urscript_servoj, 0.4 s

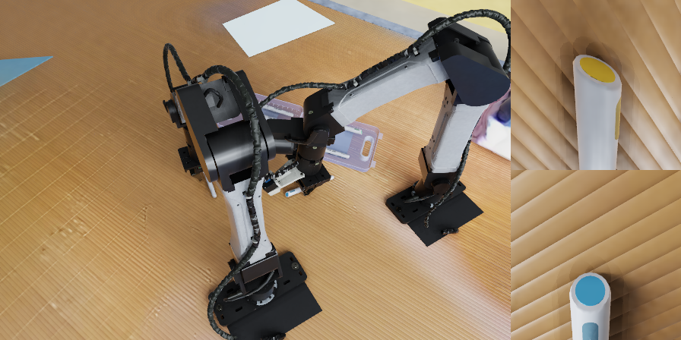R joints 58 101 59 -48 1 -28, 161 19 13, 2 0 -100, 100 -8 2, 37. L joints -4 103 62 -49 0 4, 302 211 13, -1 0 -100, -12 -99 0, 36. Camera -178 332 720, 50 -27 -82, -47 -88 0
servoj([1.0038, 1.7627, 1.0368, -0.8348, 0.0109, -0.4920]) # right
rq_move(153) # right
servoj([-0.0620, 1.8044, 1.0864, -0.8624, 0.0010, 0.0629]) # left
rq_move(156) # left

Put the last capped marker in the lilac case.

rq_move(216) # right
servoj([-0.0606, 1.8044, 1.0864, -0.8611, 0.0011, 0.0637]) # left
rq_move(218) # left
